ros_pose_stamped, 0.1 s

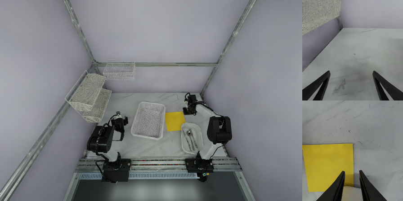R 407 -280 91, 34 1 -94, 8 -100 2, 34. L 365 347 69, 86 31 -40, 29 -95 -11, 94. Camera -128 59 900, 65 -1 -76, -1 -100 1
right_pose: {position: {x: 0.4074, y: -0.2803, z: 0.0910}, orientation: {x: 0.984, y: 0.044, z: 0.175, w: 0.002}}
right_gripper: {position: 0.0338}
left_pose: {position: {x: 0.3646, y: 0.3473, z: 0.0694}, orientation: {x: -0.831, y: -0.092, z: -0.534, w: 0.127}}
left_gripper: {position: 0.0936}

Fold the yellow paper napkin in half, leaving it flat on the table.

right_pose: {position: {x: 0.3909, y: -0.2800, z: 0.0878}, orientation: {x: 0.991, y: 0.048, z: 0.122, w: -0.005}}
right_gripper: {position: 0.0332}
left_pose: {position: {x: 0.3646, y: 0.3473, z: 0.0695}, orientation: {x: -0.831, y: -0.092, z: -0.534, w: 0.127}}
